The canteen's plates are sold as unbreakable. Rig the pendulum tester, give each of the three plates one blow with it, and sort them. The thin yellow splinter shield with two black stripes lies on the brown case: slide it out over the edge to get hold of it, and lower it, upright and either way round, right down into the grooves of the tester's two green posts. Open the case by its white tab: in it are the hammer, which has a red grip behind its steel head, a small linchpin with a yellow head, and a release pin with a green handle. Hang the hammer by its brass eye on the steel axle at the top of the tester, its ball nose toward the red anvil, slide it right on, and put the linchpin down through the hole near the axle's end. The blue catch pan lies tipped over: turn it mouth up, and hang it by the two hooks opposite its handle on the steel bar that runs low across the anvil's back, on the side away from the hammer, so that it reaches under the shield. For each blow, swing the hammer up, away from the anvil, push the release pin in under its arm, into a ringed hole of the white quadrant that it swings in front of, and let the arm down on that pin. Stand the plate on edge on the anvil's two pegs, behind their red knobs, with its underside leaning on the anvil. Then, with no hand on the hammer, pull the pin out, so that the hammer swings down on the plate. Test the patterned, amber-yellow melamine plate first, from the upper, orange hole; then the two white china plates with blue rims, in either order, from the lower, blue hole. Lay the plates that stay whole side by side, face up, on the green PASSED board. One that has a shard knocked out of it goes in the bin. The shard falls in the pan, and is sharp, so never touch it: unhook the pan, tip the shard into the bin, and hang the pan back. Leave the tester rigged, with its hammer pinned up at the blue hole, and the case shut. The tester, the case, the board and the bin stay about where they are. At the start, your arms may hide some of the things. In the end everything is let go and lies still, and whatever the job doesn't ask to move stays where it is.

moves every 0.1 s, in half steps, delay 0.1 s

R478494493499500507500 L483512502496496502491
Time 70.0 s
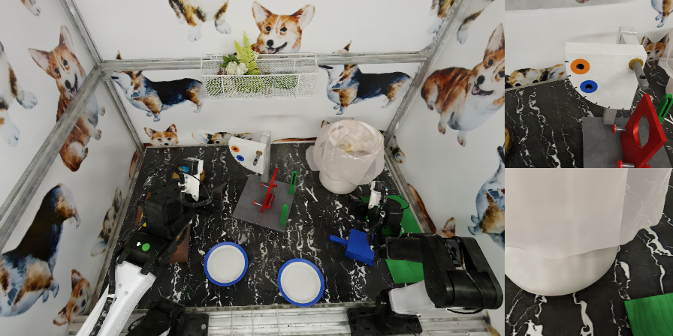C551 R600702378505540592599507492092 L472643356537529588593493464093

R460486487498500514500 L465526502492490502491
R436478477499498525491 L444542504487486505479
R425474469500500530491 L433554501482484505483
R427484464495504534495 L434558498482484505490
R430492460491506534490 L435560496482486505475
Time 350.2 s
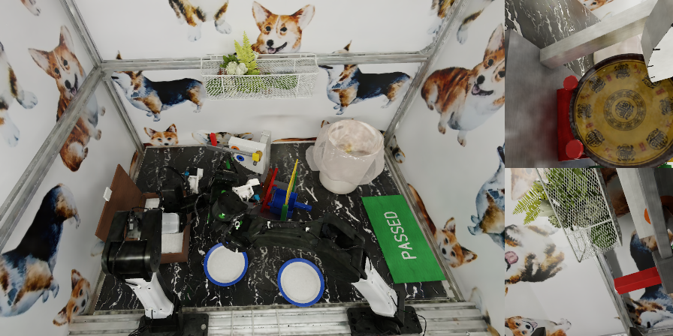C551 R480646377504488599465593513045 L476692381582523553539410479042

R492566511494506488500 L491496518462496479500
R494558510494506489500 L494496514468496483500
R496554509494506489500 L493496513469498484500
R498552510494506489500 L493498513469498484500
R498550510494506489500 L492498515471498483500
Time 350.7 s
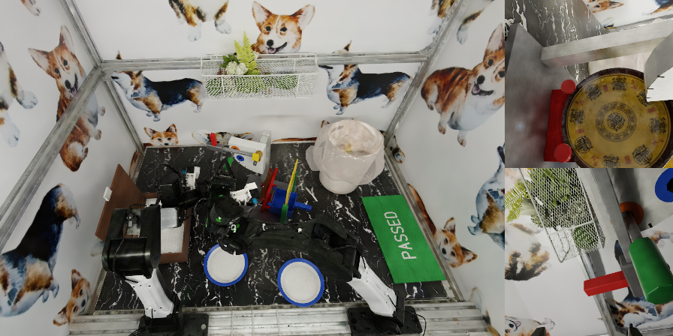C551 R478652377504489599470595512045 L474691384582524552531405494042

R498548510494506489500 L493498513472496485500
R499548507494506489500 L496498509475498486500
R499542507495506491500 L495496512475498486500
R501538506496506493500 L494496514475498486500
R504534507496506493500 L495498512477498487500
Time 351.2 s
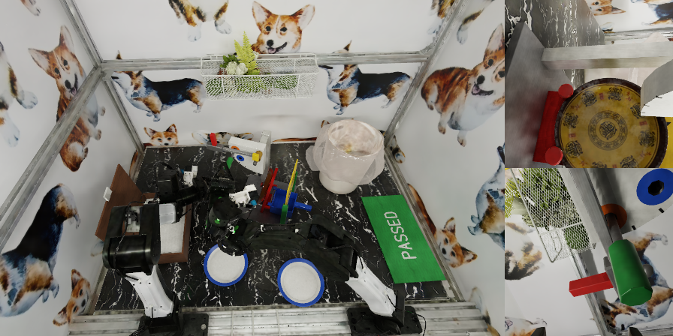C551 R478655378504490599471595511045 L472690387582524551524403505042

R503530505496506493500 L498500505481498490500
R504528507496506493500 L500500500486500494500
R503528505496506493500 L501500502488500495500
R504528507496506493500 L501498502491502496500
R503528505496506493500 L501496502494502497500
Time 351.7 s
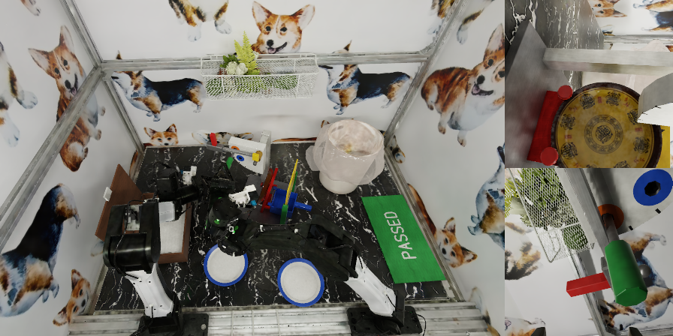C551 R478655378504490599472595511045 L471690387583524551522403511042

R504528507496506493500 L501496502494502497500
R503528505496506493500 L501498502494502497500
R504528507496506493500 L501498502494502497500
R503528505496506493500 L501498502494500497500
R504528507496506493500 L501498502494500497500
R503528505496506493500 L501498502494500497500
R504528507496506493500 L501498502495502498500
R503528505497506495500
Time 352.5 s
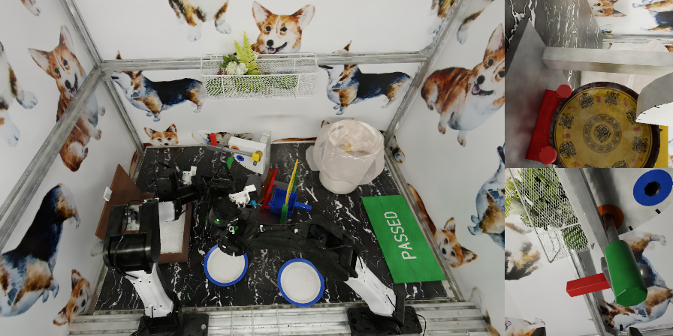C551 R478655378504490599472595511045 L471690387583524551521403511042

R504528507497506495500
R503528505496506493500 L502498504
R504528507497506495500 L502496504
R503528505497506495500
R504528507497506495500
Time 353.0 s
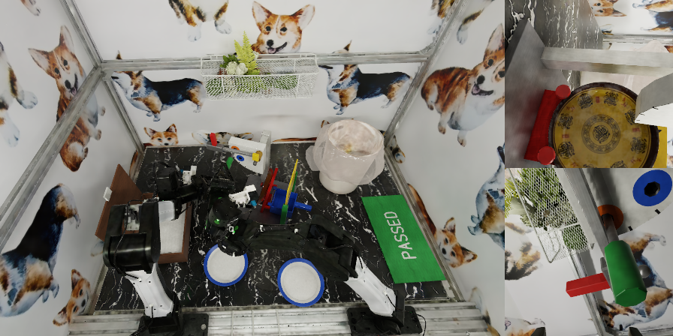C551 R478656378504490599472595511045 L471690388583524551521403512042

R503528505497506495500
R504526507497506495500
R503526505497506495500
R503526505497506495500
R503526505497506495500
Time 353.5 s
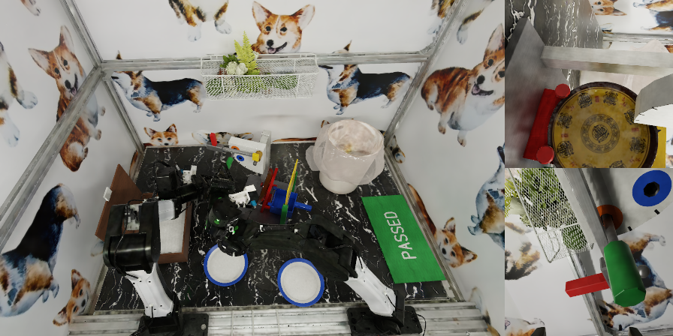C551 R478656378504490599472595511045 L471690388583524550521403513042

R504526507497506495500
R504526507497506495500
R503522505498504496500
R504514503
R504512503
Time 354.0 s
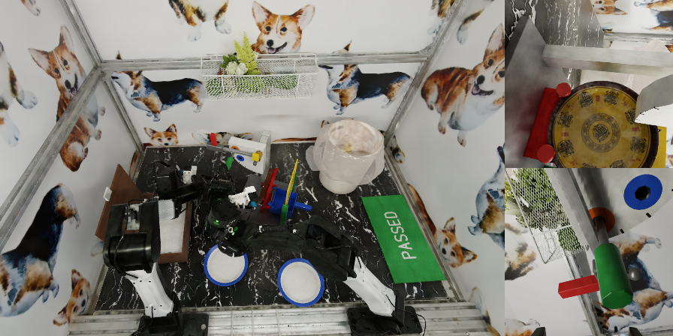C551 R478657378504490599473596510045 L471690388583524550520403513042

R504512503
R504514503
R504514503
R504514503
R502514504
R502514504
R502514504
R502512504
R501512502
R501510502
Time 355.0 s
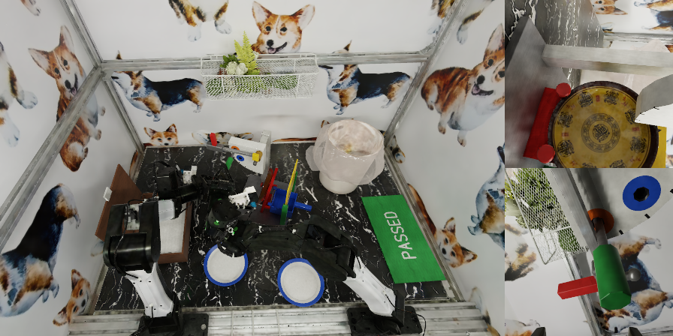C551 R478658378505491599474596510045 L471690388583524550520403513042

R503508501
R503506501
R503506501
R501506502
R501506502
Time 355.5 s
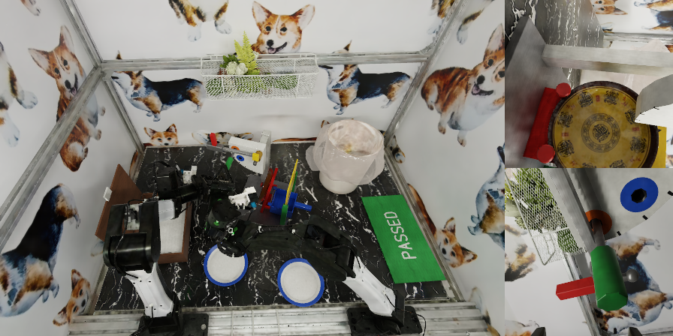C551 R478658378505491599474596510045 L471690388583524550520403513042

R501506502
R504508512500502496500
R508508523499500494500
R510510533499500494500
R510510537500498491500
R506508529499496494500
R498508522499494494500
R495508516499494494500
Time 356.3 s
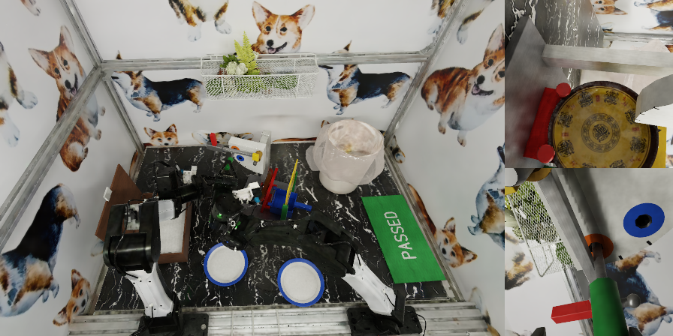C551 R481659384507491599477597511045 L471690388583524550520403513042

R496508518500494496500
R498506517500494496500
R498508517
R498508517
R497508515
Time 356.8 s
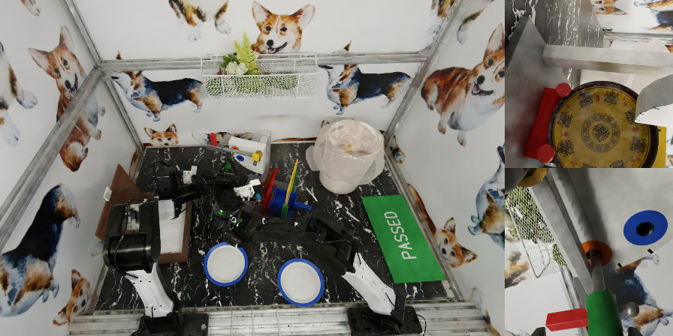C551 R481659386506490599479597511045 L471690388583524550520403513042

R497508515
R498508513
R496508509
R494508505
R493506504
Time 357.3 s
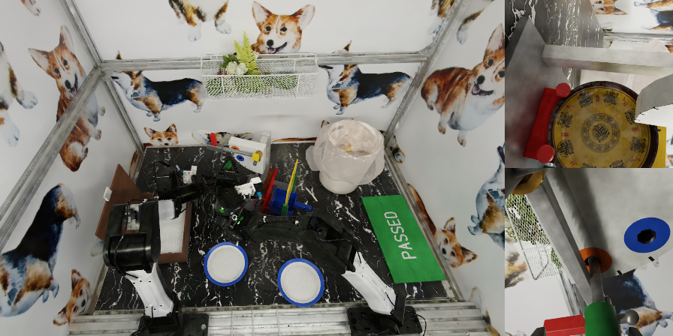C551 R482660387505490599479597510045 L471690388583524550520403513042

R493508504
R493508504
R493508504
R493506504
R493506504
R495506503
R496506505
R496506505
R496506505
R497506504
R497504504
R497504504
R497504504
R497504504
R497504504
R497504504
hold
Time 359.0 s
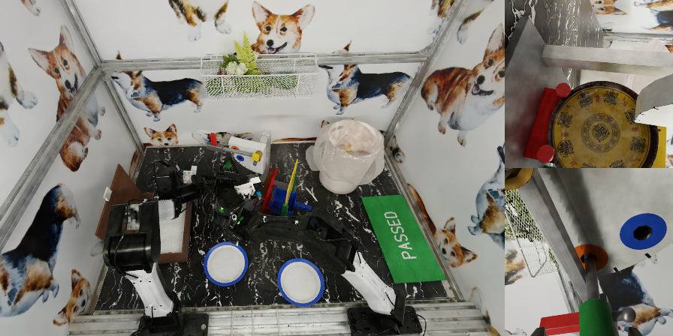C551 R481660388504491599479597510045 L471690388583524550520403513042

hold
hold
hold
hold
R500498500500500500460
R500498500500500500460
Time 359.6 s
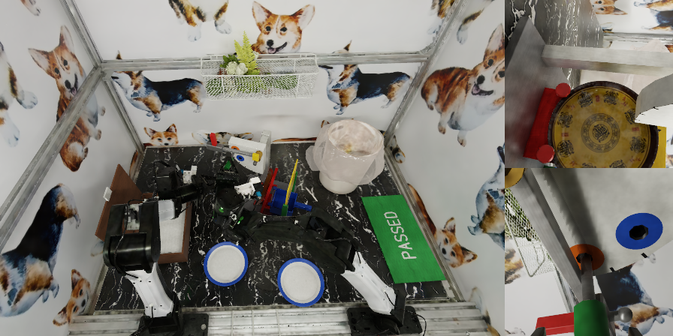C551 R481661388504491600479597510025 L471690388583524550520403513042

R499496498496500502475
R499492494493500504482
R495492487492500502482
R493490479493500499482
R489492461495502498490
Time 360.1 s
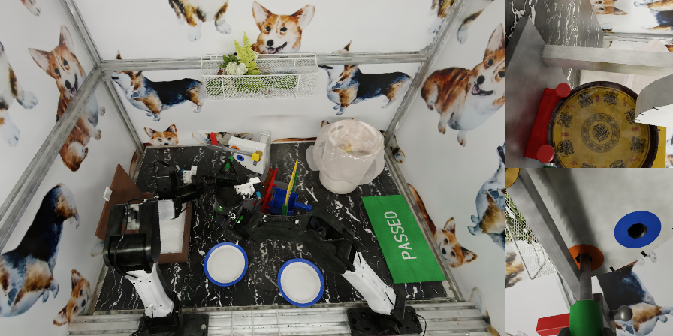C551 R481660388504492600476597509018 L471690388583524550520403513042

R485492445
R485492445
R480492436
R479494434495500496490
R477494431495500496490
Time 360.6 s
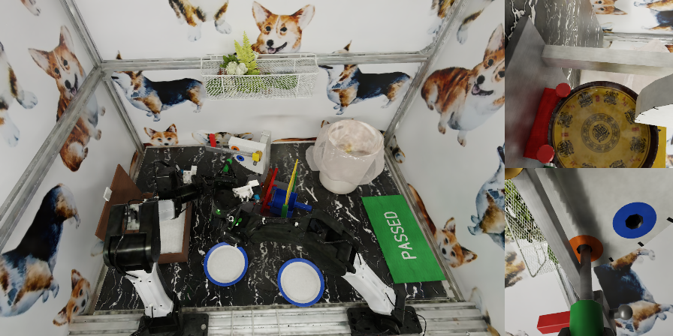C551 R480660384505493600476597508018 L471690388583524550520403513042

R477494431497500495490
R487486448
R491466462504498507490
R490454464506496511490
R489452461506496511490
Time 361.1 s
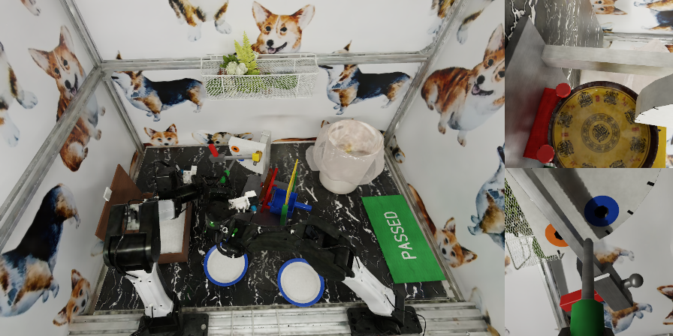C551 R478666378507497600483598504018 L471690388583524550520403513042

R487450457506494511490
R484450456506494511490
R490452464506496511490
R500454478505498509490
R505456484505500509490
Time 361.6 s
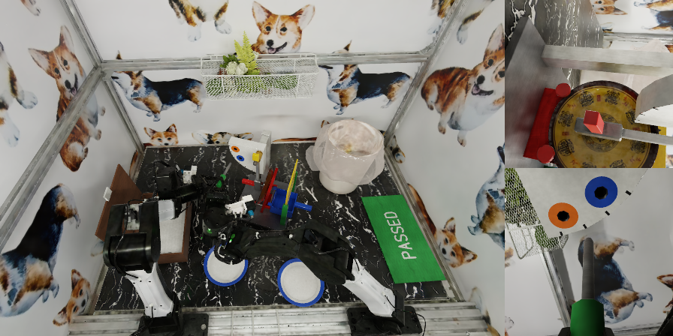C551 R475665373504496600481598504018 L471690388583524550520403513042

R506458486504500507490
R506458486504500507490
R504458487504500507490
R505458488504500507490
R504458487504500507490
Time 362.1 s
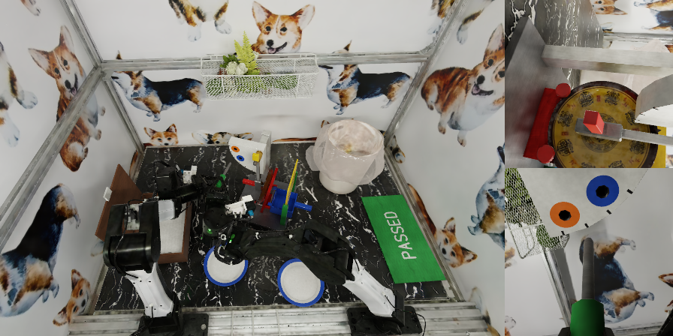C551 R475665373504496600481598505018 L471690388583524550520403513042

R504458487504500507490
R504458487504500507490
R504458487504500507490
R505458488504500507490
R505460488504500507490
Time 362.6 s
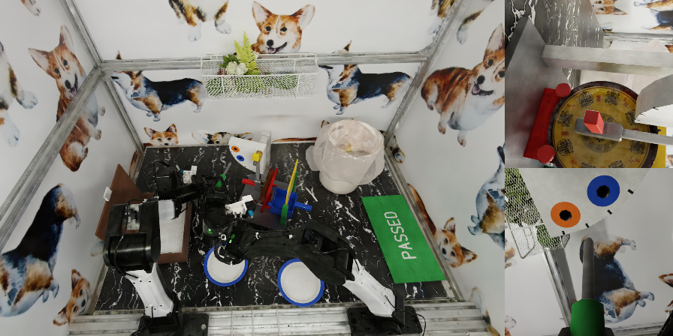C551 R475665373504496600481598505018 L471690388583524550520403513042

R505464488503500505490
R506466490503500505490
R506468490
R504470491503500505490
R504472491
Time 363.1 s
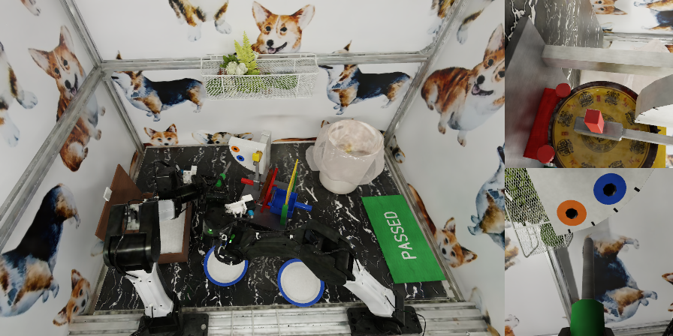C551 R475663373504495600480598506018 L471690388583524550520403513042

R504474491
R504474491
R504474491
R504476491
R504474491
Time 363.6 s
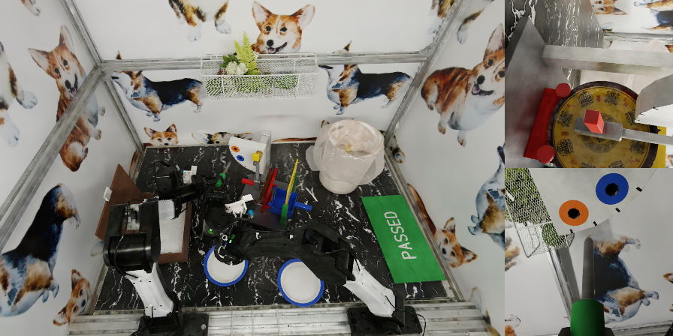C551 R475663373504495600480598506018 L471690388583524550520403513042

R504476491
R504476491
R504476491
R504476491
R504476491
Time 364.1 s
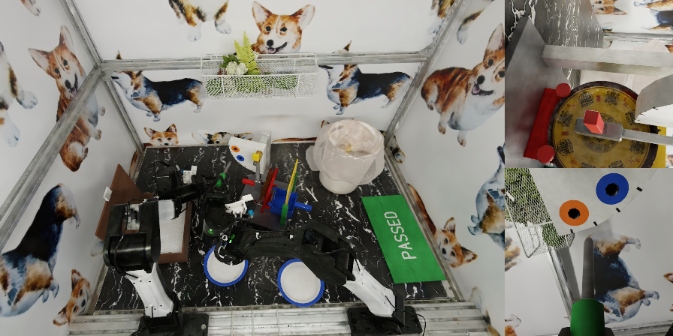C551 R475663373504495600480598506018 L471690388583524550520403513042

R505478493
R504486495
R504498498
R502508499
R500510500
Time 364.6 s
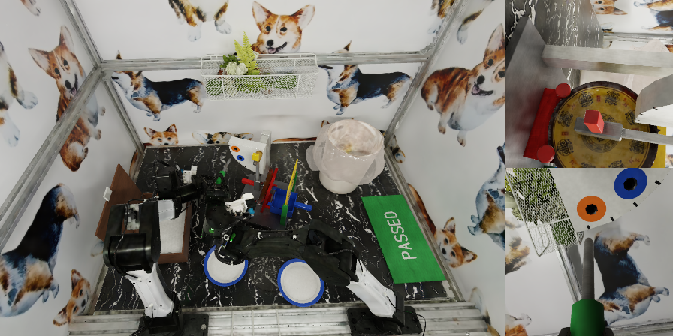C551 R476659372504494600477597507018 L471690388583524550520403513042

R500510500
R500510500
R500510500
R500510500
R501510502
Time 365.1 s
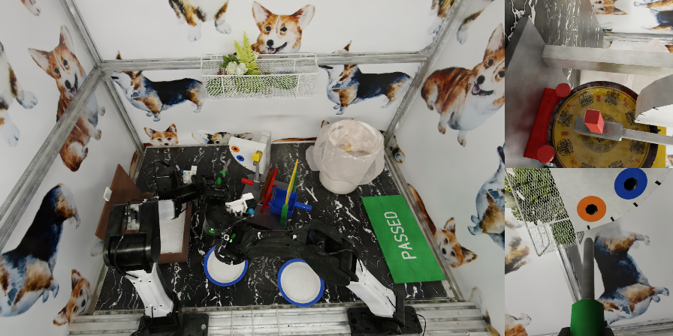C551 R476659372504494600477597507018 L471690388583524550520403513042

R501510502
R501510502
R500510500
R500510500
R500510500
R500510500
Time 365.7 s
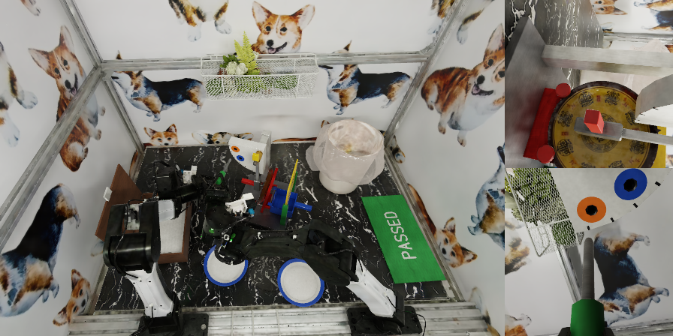C551 R476659372504494600477597507018 L471690388583524550520403513042

R500508500
R500508500
R500506500
R498506501
R498506501
R498504501
R498504501
R498504501
R498504501
R498504501
R498504501
R498504501
R498504501
R498504501
R498504501
R503508501499498494490 L516504501501500497500
R506510499497496490490 L532508501502500495500
R510514497496492484490 L547514503503498492500
R512508496497488481490 L556520500502498490500
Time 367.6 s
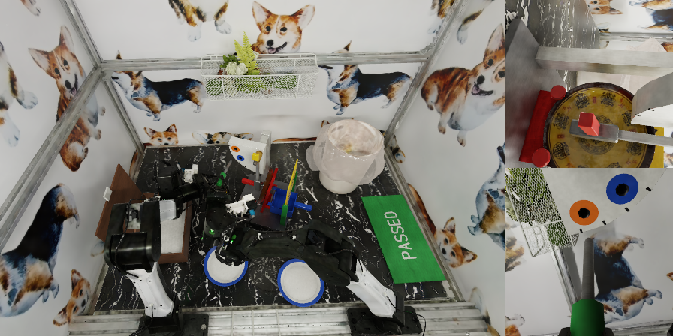C551 R476663371504496600484599505018 L475690388584522549519402510042

R514492497498484483490 L554520504502496490500
R515482499499484485490 L548512509503494489500
R516482501499484485490 L543508514505492488500
R514490502499484485490 L539506514505492488500
R514496502498484483490 L534506514505492488500
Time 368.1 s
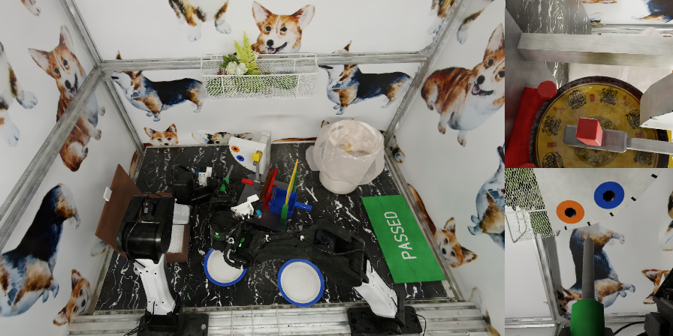C551 R479665369495499600496600501018 L486693389586516548514401508042

R515500503497484481490 L531504516507494487500
R516498505497484481490 L529502517507494487500
R519494506498486483490 L525500518507494487500
R515490508499490489490 L518490518506494490500
R513488507500490491490 L515484519508494489500
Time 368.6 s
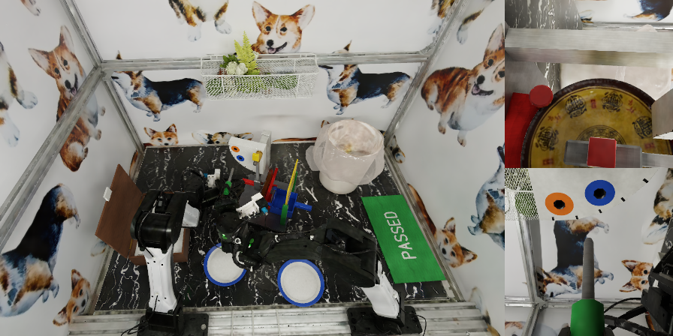C551 R481668368486503599509600499018 L493696390587509549508400506042

R511490508501492493490 L514486518506494490500
R514492506501494493490 L515494517504494491500
R514488509 L511498512503496494500
R514484509 L508496512502496495500
R512480510 L508496512502496495500
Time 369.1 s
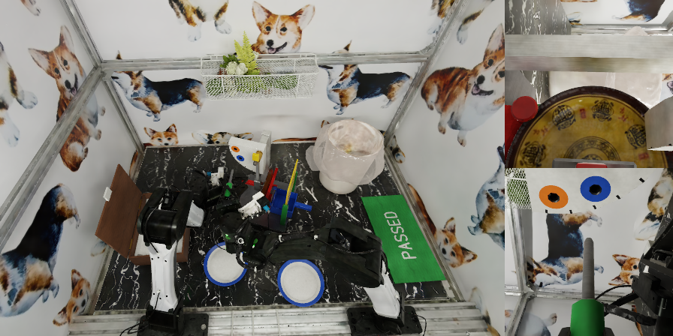C551 R481669368482504598515599498018 L495695392587505549504400503042

R512480510 L510498511501496497500
R514480511 L512502510
R514480511 L507502510
R514480511 L502502508
R514480511 L499504507497494499500
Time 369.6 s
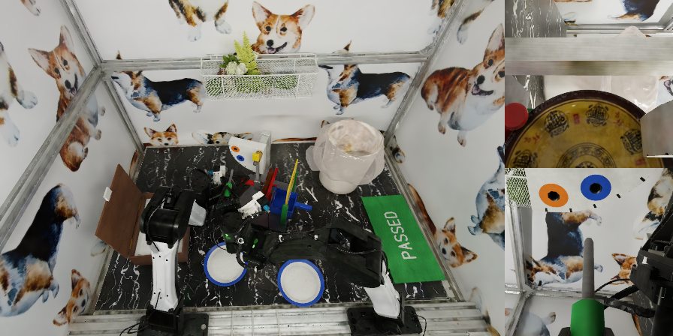C551 R481669368482504598516599498018 L497694393587503549503400501042

R514480509 L500506504496494497500
R511482508 L500506504
R505488504 L500506504
R501494502 L499506503
L499506503
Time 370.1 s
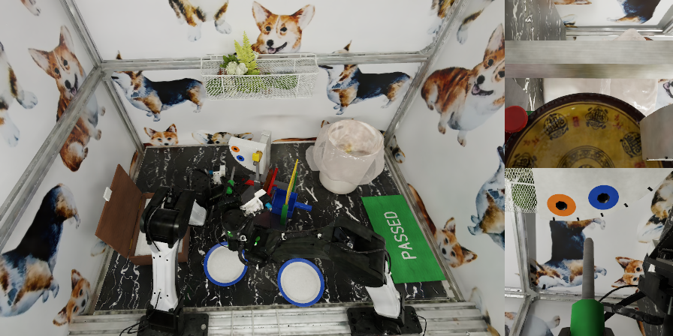C551 R482667369483504598515599499018 L497694394587503550503400501042

L499504503
R501496502 L499506503
L499506503
L499506503
L499506503
L499506503
L501504502
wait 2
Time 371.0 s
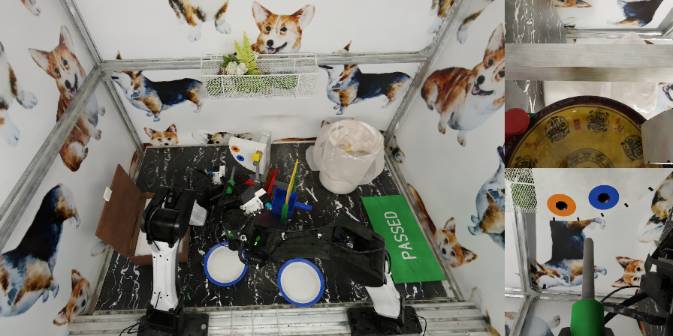C551 R482667369482504598514599499018 L497694394586503551502400502042

hold
hold
hold
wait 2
L499504498500502500460
L499504498500502500460
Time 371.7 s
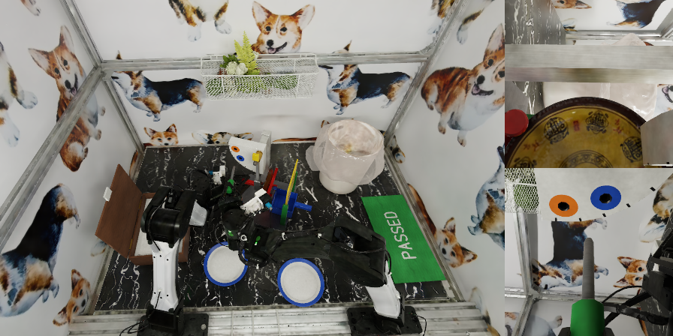C551 R482667369482503598514599499018 L497694394586503552502400502022

L499502498500500500478
L499500498501500502486
L499500498501502502486
L501500497501502502486
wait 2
L491498500502502508490
L481496503506502515490
L472492508508502523490
L468488508509502529490
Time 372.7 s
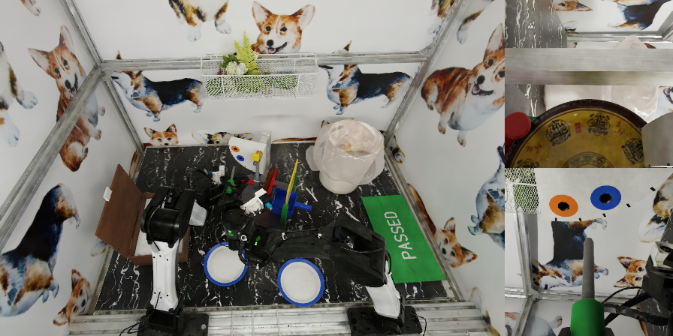C551 R482667369482503598514599499018 L496694395585505553505400501015

L466486509510504533490
L466486509509504534490
L467482510509504534490
L466482509509504534490
L466480509510502536490
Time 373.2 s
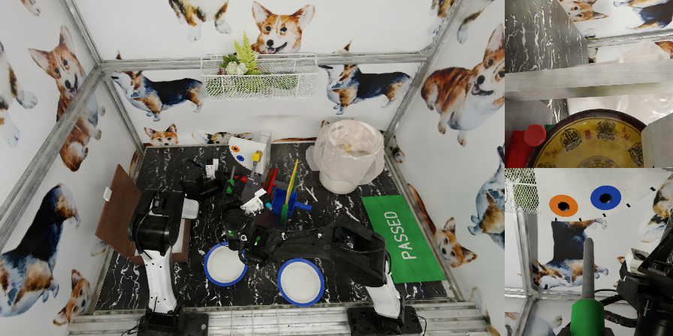C551 R482667369482503598514599499018 L489691398583517553523403495015

L465478507510502536490
L465474507510502537490
L467472506510502537490
L464468505513502538490
L464464505512500541490
